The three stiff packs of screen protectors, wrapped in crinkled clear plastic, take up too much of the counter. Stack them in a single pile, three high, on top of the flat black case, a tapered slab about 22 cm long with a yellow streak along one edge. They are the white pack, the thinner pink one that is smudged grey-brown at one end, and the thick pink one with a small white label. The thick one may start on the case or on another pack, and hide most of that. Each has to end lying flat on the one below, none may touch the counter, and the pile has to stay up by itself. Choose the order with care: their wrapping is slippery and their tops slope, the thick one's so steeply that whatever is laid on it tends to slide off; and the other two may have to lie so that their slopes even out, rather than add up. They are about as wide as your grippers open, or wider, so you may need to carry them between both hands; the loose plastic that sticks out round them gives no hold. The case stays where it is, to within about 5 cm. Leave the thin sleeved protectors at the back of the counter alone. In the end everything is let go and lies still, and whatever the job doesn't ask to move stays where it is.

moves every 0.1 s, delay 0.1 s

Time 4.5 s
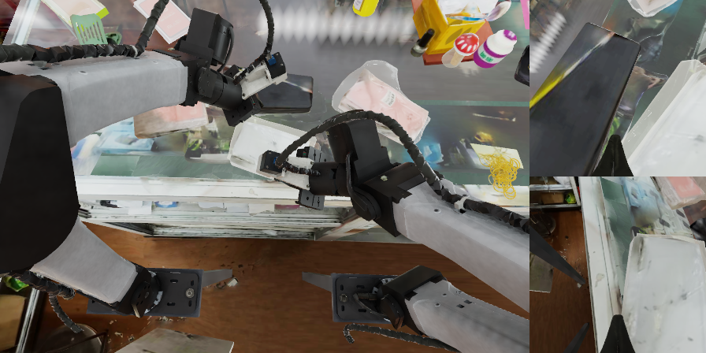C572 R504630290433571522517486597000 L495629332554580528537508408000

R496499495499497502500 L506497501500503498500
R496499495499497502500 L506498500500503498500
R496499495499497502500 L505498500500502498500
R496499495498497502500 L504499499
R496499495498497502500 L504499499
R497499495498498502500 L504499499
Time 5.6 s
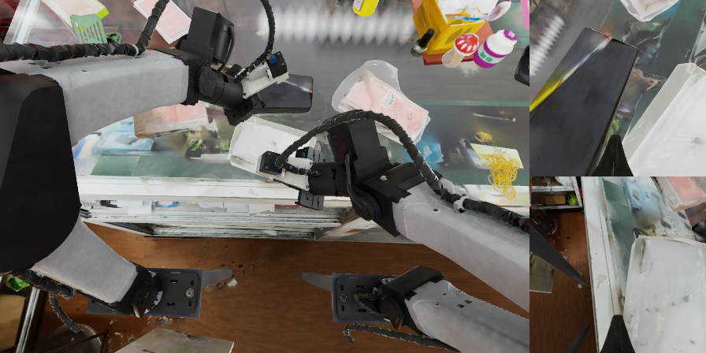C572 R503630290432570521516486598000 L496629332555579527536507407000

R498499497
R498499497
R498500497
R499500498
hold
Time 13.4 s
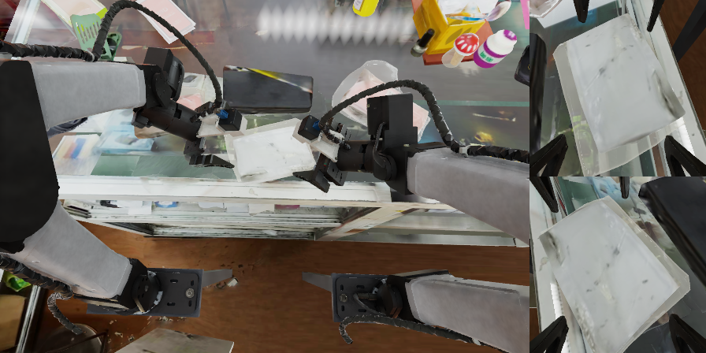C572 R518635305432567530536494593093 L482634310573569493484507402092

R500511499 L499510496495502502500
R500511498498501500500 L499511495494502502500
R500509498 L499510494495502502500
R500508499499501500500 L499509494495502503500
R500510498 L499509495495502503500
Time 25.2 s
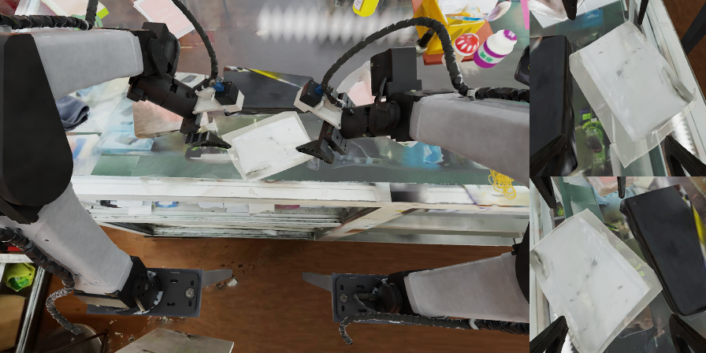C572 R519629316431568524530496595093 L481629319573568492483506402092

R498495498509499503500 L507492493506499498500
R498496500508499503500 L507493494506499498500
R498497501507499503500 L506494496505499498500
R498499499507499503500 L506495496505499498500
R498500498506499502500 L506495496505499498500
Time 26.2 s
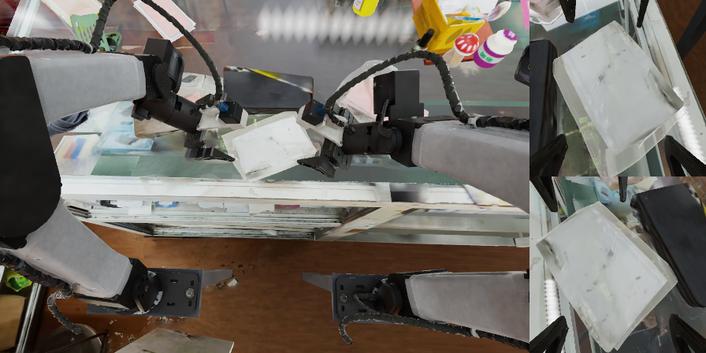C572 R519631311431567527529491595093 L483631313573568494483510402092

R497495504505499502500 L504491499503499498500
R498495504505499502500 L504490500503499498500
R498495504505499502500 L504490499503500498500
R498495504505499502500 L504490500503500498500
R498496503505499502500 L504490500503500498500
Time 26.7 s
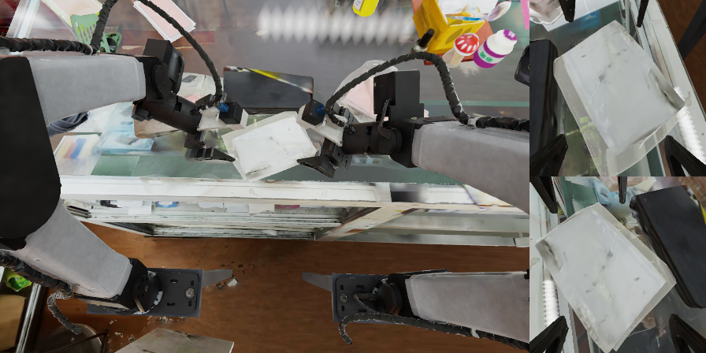C572 R519631312430566528529491595093 L483632313573568495483511402092

R498496503504499502500 L504490500503500498500
R498496503504499502500 L504490500503500498500
R497496504504499502500 L504490500503500498500
R498496504504499502500 L503492499
R498496504504499502500 L502495499
R497496504504499502500
R498496504504499502500
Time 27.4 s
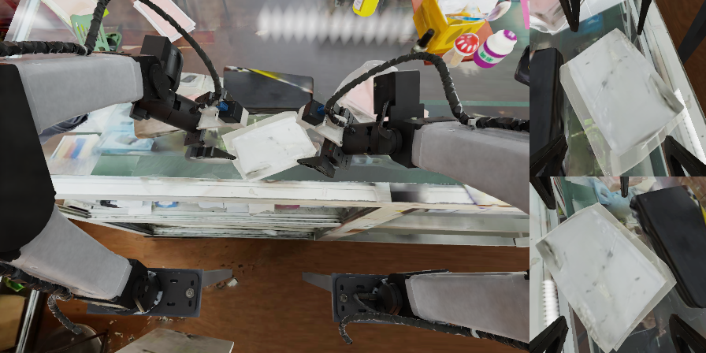C572 R519631311430566528529491595093 L483629314574567497483514403092

R498496504504499502500
R498496504504499502500
R498496504504499502500
R498496504504499502500
R498496503504499502500
R498497502503499502500
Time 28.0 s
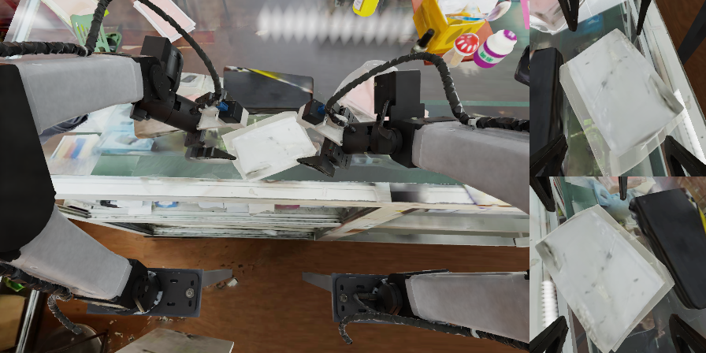C572 R519631312430565529529490595093 L483629313574567497483514402092

R499498501
hold
hold
hold
hold
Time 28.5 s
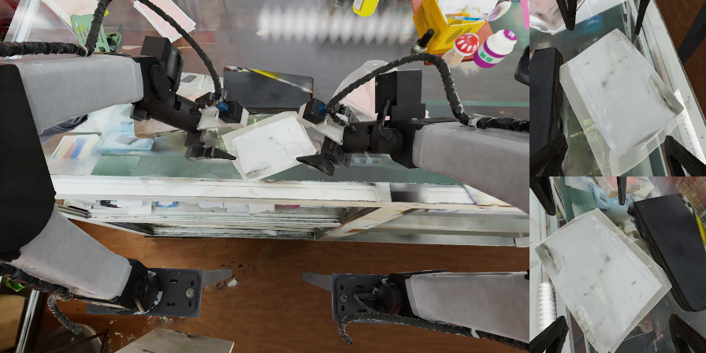C572 R519630312429564529529489595093 L484629313574567497483514402092

R499509498499500500500 L500508498496500501500
R499516496496500500500 L499515496493500502500
R499520495494500500500 L499520494491500503500
R499518496494500499500 L498520494491500503500
R499517495494501499500 L498520494491500503500
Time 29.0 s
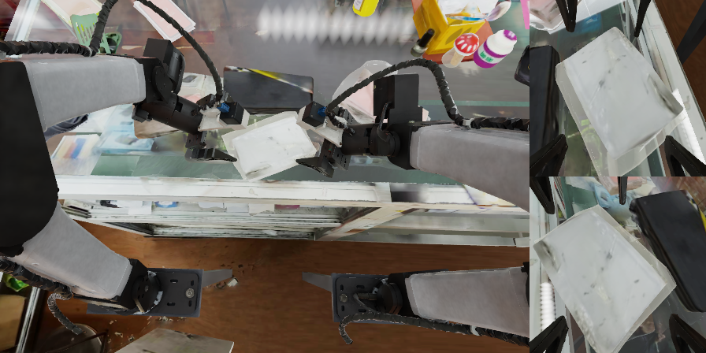C572 R519632312429564528529490595093 L484631313574567495483511402092

R499515496495501500500 L497518495492500503500
R500517496494501500500 L497518495492500503500
R500518495494501500500 L497518495491500504500
R499516495494501500500 L497517496492500504500
R499515495494501500500 L497517496492500504500
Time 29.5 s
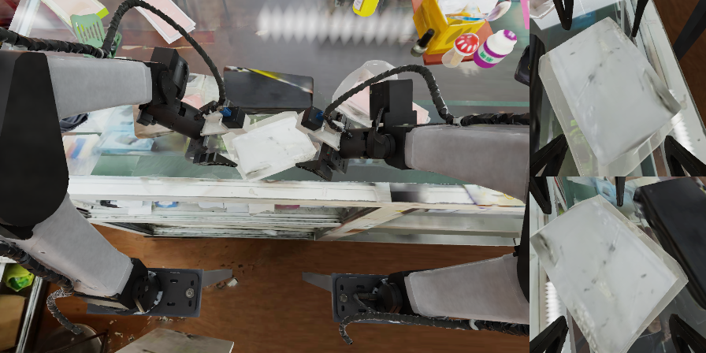C572 R519636311429565526529493595093 L484635311573567491483505402092

R499514496494501500500 L497516497493500504500
R499512496495501500500 L497513498494500504500
R499509496495501500500 L497511499495500504500
R499508496496500500500 L497509500496500504500
R499508497496500500500 L497509500496500504500
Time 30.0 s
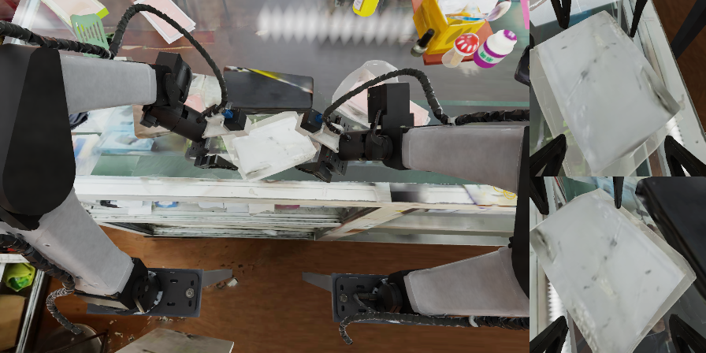C572 R519638311429566525529494596093 L484637310573567488483501401092

R499508497496500500500 L496509499496500504500
R499507497496500500500 L496509500496500504500
R499507497496500500500 L496510500497500503500
R499506497496500500500 L496510500497500503500
R499506497496500500500 L496510500497500504500
R499507497496500500500 L496510500497500504500
R499507497496500500500 L496510500497500504500
R499506497496500500500 L496510500497500503500
R499506497496500500500 L496510500497500503500
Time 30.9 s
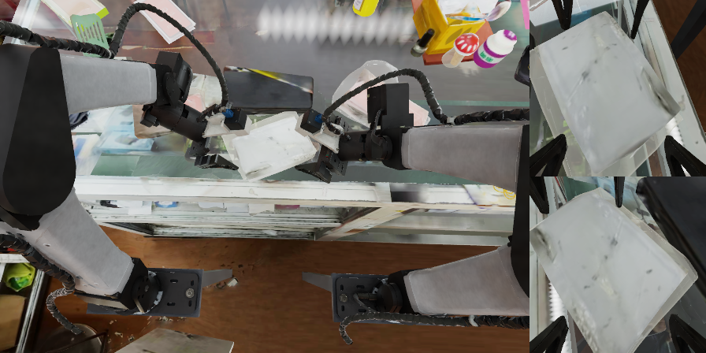C572 R519638311429566525529495596093 L484637310573567488483500401092

R499507497496500500500 L496508500497500503500
R499506497496500500500 L497506500498500503500
R499506497496501499500 L497506500498500503500
R499507497496501499500 L497506500498500503500
R499507497496501499500 L497506500498500503500
R500506497497501499500 L497505500498500502500
R500506498497501499500 L497505500498501502500
R500507498497501499500 L497505500498501502500
R500507498497501499500 L497505500498500502500
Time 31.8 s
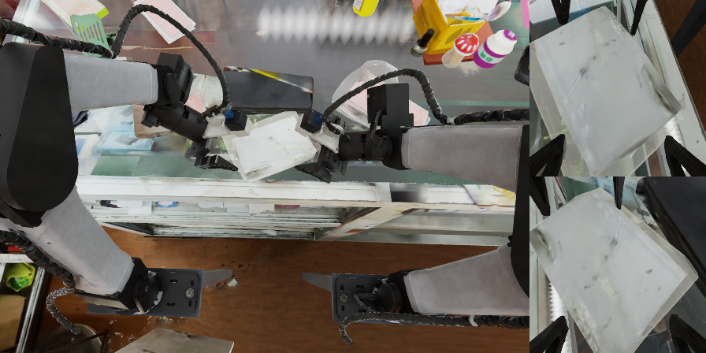C572 R519638311429566525529495596093 L484638310572568487483499401092

R500506498497501499500 L497506500498500502500
R500507497496501499500 L497506499498500502500
R500507497496501499500 L497506499
R500507497496501499500 L497506499498501502500
R500507497496501499500 L497506499498501502500
R500507497496501499500 L497506499498500502500
R500507497496501499500 L497506499498500502500
R501506498497501499500 L497506500
R501503499 L497506500
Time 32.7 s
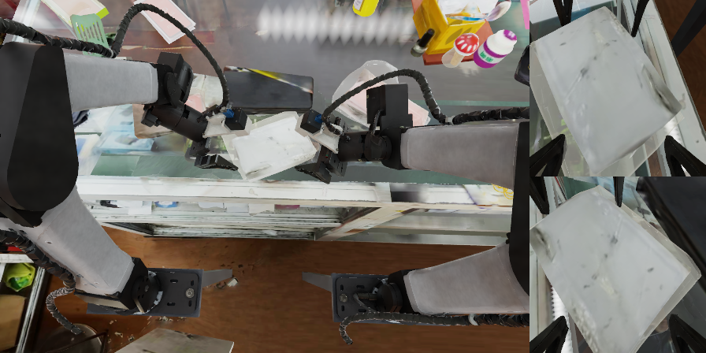C572 R519639310429566524530497595093 L484638310572568487483499401092

R501502499 L497506499
R501502499 L497506499
R501502499 L497506499
R501502499 L497506500
R501502499 L497506500
R501502500 L497505500
R501502500 L497504500
L498504500
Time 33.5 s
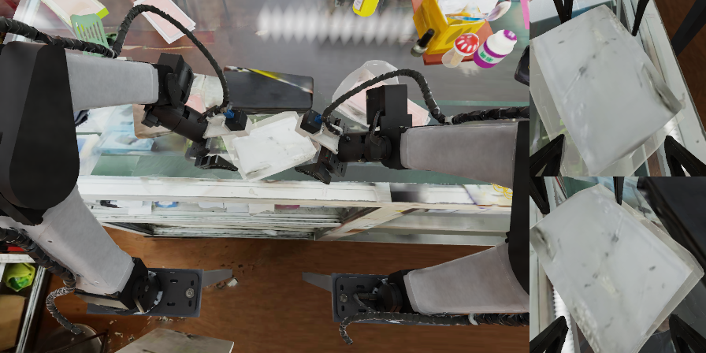C572 R519640310429566524530498595093 L484638310572568487483498401092

L498504500
R496504500499500499494 L502507500499501501494
R492507500499500499494 L506510501500501501494
R488506500499500499490 L509511501500501500490
R487503502499500499493 L512509502501500499493
R487501502500501499490 L512507503501499499490
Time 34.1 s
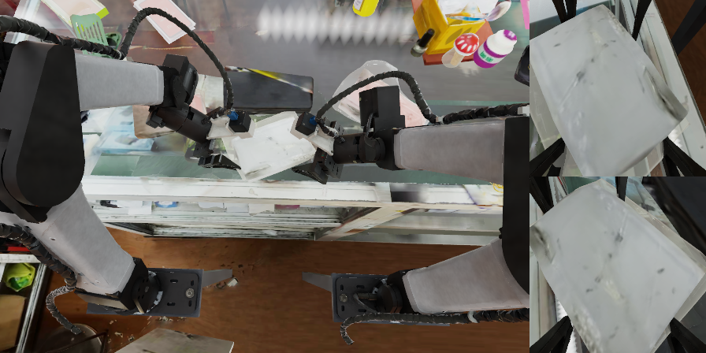C572 R517641310430568523530499595083 L485640310572568486482498402083

R483500498498499500493 L514507503502499498492
R483499497499498501490 L513506503502500498490
R483499496499496501492 L514506501501501498491
R483499495499495502493 L514506500501501497493
R482499494500495502494 L514505499501502497494
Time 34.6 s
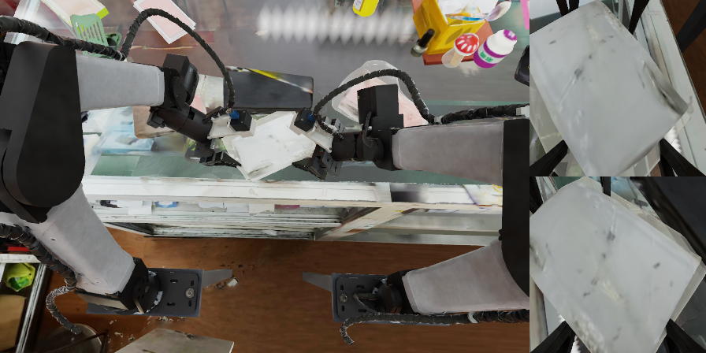C572 R517642311433569526535499594077 L485640311571569487485498401076

R482499494500495502494 L514505499501502497494
R482499494500495502504 L515505499501502497494
R482499494500494502490 L515505499501502497490
R482499494500494502490 L514505499501502497490
R482499494500494502490 L515505499501502497490
R482499493500494503494 L519503498502503495500
R482499492500493503495 L519503497501503496500
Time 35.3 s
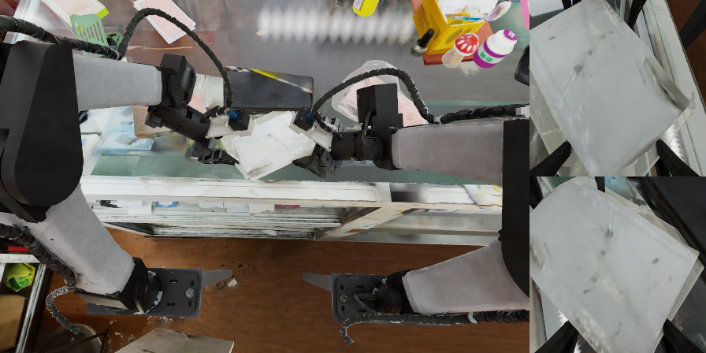C572 R517642312434570526536499593072 L484641311571570488486498401070

R482499492500493503495 L519503497501503496500
R482492492500493503504 L518496497501503496505
R482484492500493503500 L519488497501503496500
R482475492500493503490 L519479497501503496500
R482466492500493504490 L519470497501503495500
R479457494501492507494 L518461499501503494504
R477449497503492509500 L518452502502503492500
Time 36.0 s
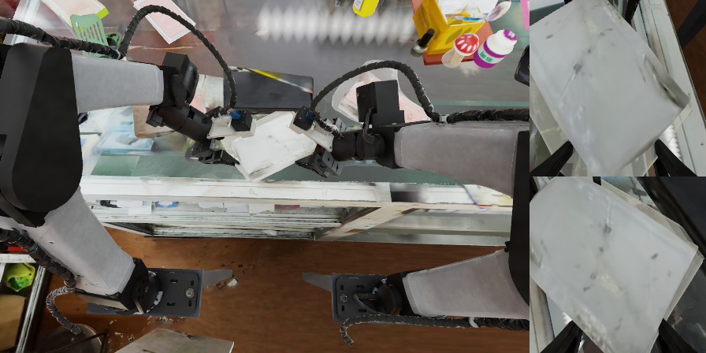C572 R519640310438575524537501593066 L484640310568572487485496401067

R476448506505492510500 L517450510503502492500
R475449511505491510500 L517452514504503491500
R473457520504491510495 L516460524503503490505
R472463527504491510505 L515466531503503490500
R472471533504492511500 L515475537502503489504
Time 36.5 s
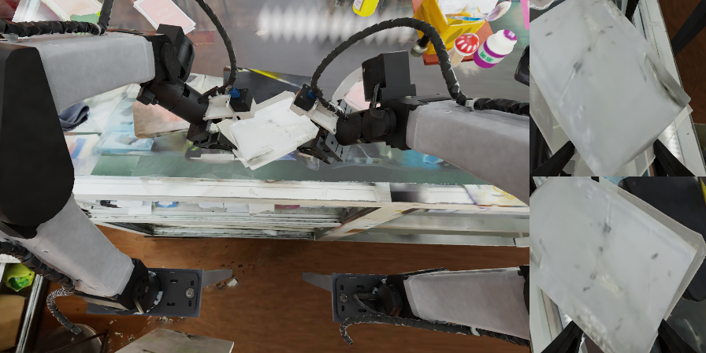C572 R519629316439575525538499592065 L483628316566574488485497401065

R472480533502492511500 L515484537500504489500
R472483533502492511504 L516487537499504489504
R471481535503491511500 L515486538500504489500
R470480536503491511490 L515485538500504489500
R469479536503491511495 L516486537500504489500
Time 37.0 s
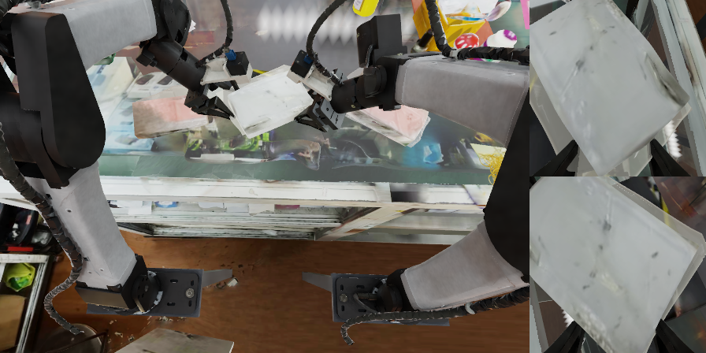C572 R518629332440576526540500592061 L481627333566574488485497401060

R469483532503491511495 L517491532500504489505
R469486526503491511500 L518495527499504489500
R470492515503491511500 L518501516499504489500
R471496508503491511500 L520505508498504489500
R471499502503490511495 L520508501499503489504
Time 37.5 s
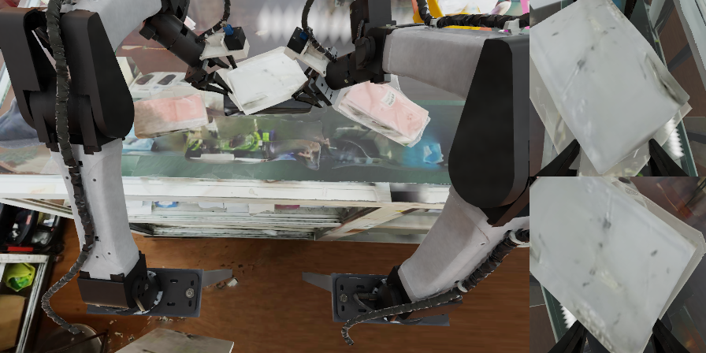C572 R517631345440576526540500591058 L480629347566574487483498401058

R471500502504490511505 L520509500500503489500
R471500502506490511500 L521509500501502489500
R472507500504491511500 L523513499500503489500
R472506497503491510505 L524511497499503489505
R473505494501491510500 L525507495498503489500
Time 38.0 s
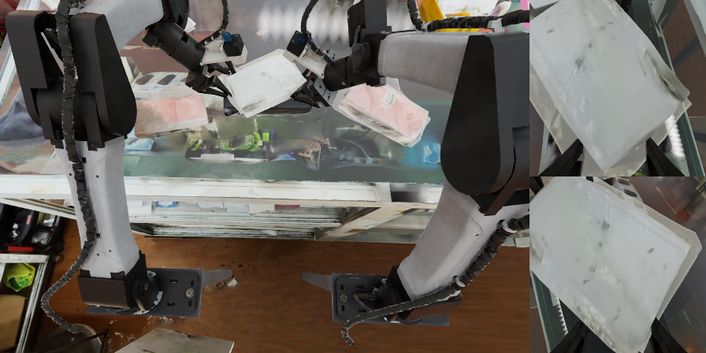C572 R516634347439574528539498592055 L478634348566574488484499401054

R474505491500492508500 L525507493498504490500
R474505491500492508500 L526507493498504490500
R474505490499492508500 L526507493498504490500
R474505490499492507500 L526507492498504490500
R474505490499492507500 L526507492498504490500
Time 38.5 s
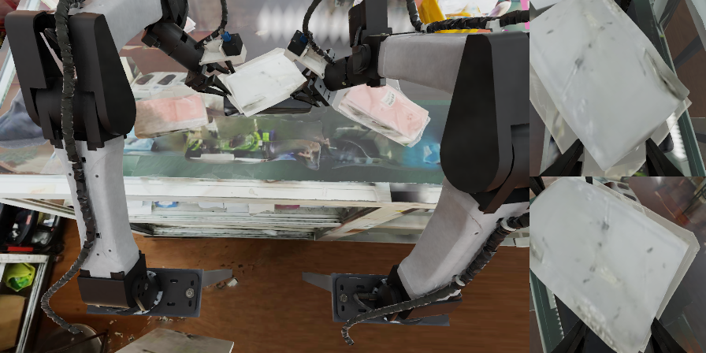C572 R516634348437572529539497592054 L478634349566574489484500401054

R479503490499492507514 L520505492498504490514
R485502489499492507511 L515504492498504491511
R489500489499492507520 L510503493498504491520
R495499489499493506513 L502502496498503493513
R499498490499494505508 L498502496498502494508
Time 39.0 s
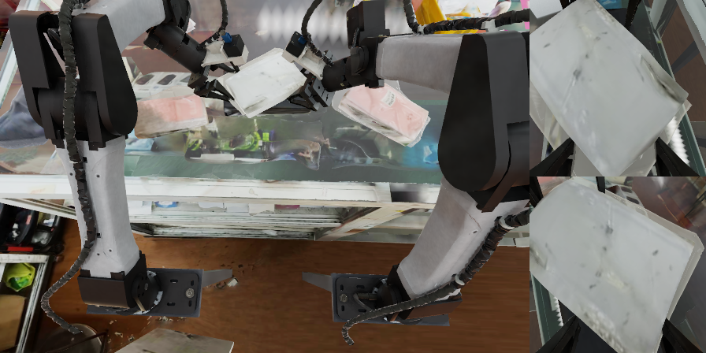C572 R514634347435571527537498593075 L481634348570570487482500402074

R500499493499495504500 L497502496498502496500
R502498494499496503515 L495500497498501497515
R504497495500497503515 L492500498498501497515
R506496496500497503508 L490499499498500498508
R506495498501498503500 L489500499
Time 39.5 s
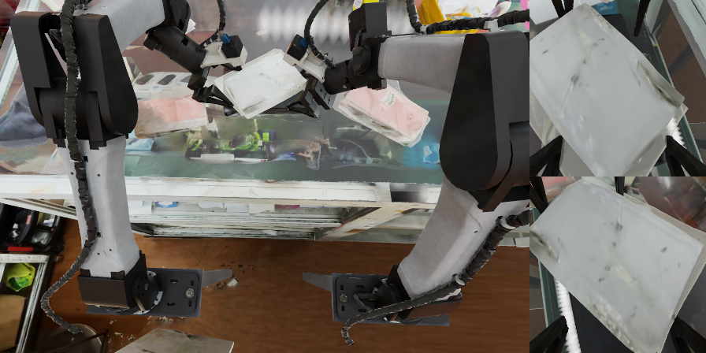C572 R515634345433570524534501594093 L480633347571569486480500402092

R504495498501498502500 L492502498
R501495499501498502500 L495502498
R499495498501497502500 L496503498
R499495498501498502500 L497503499
R499495499501498502500 L497503499
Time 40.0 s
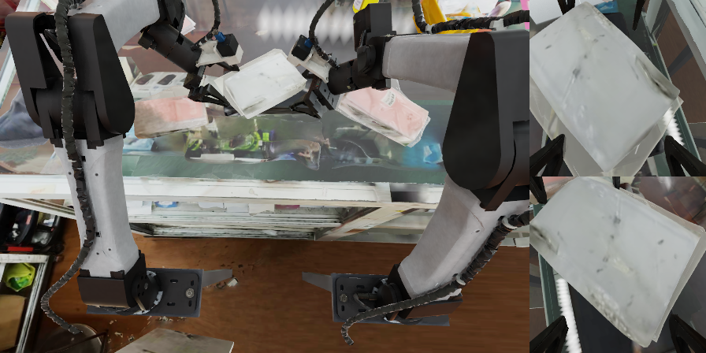C572 R516635345432570523533501594093 L479633347571568486480500402092

R499495499501498502500 L497503499
R499495499501498502500 L497503499
R499495499501498502500 L497503499
R499495499501498502500 L497503499
R499495499 L497503499
R499495500 L498502499
R499495500
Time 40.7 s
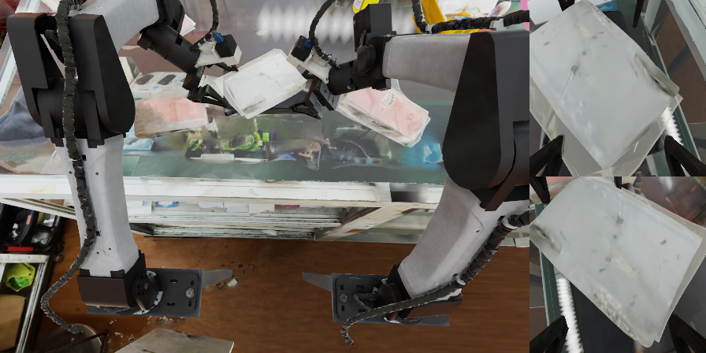C572 R516635344432570523532501595093 L478634347572568485480499402092

R500495501
R500495501
R500495501
R500495501
R499495501
R499495502
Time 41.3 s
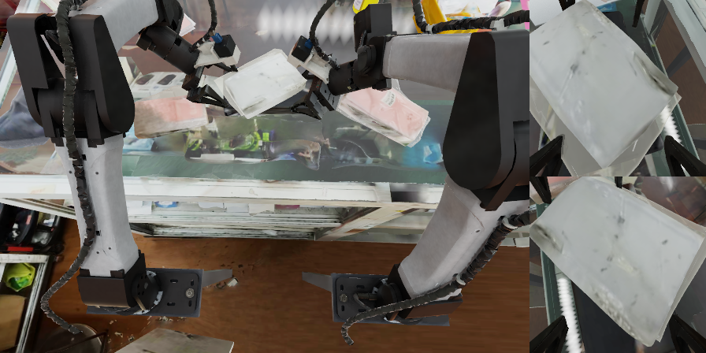C572 R516634344432570522532501595093 L478633346572567485480499402092

R499495502
R502475501 L498480500
R504456500 L495460499
R513454500503502500500 L487465496501497502500
R520457500506504500500 L479478489500494504500
R531468497506506498500 L467491482500489507500
